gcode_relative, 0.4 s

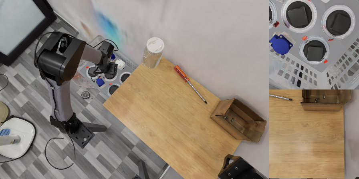R 279 -278 301, 47 1 -88, -1 -100 -1, 92. L 332 341 -122, 12 4 -99, 57 -82 4, 77. Camera 174 -1 715, 20 17 -96, 65 -76 0

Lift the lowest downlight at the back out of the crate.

T2 G91 G1 X8.6 Y26.7 Z-52.7 A-0.7 B2.1 C4.9 S76.2
